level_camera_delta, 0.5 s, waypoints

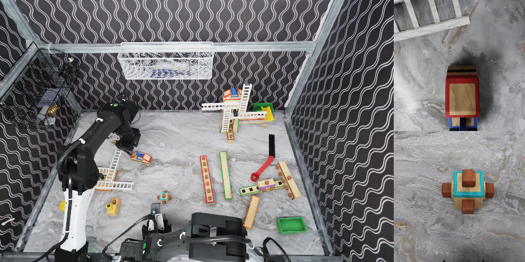R -150 870 262, -4 56 83, 100 2 3, 28. L -297 825 548, 1 100 0, 27 0 96, 45. Camera 914, -1 79 62, 100 1 0

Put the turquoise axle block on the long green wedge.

R504501511507501497499 L500500500500500500501
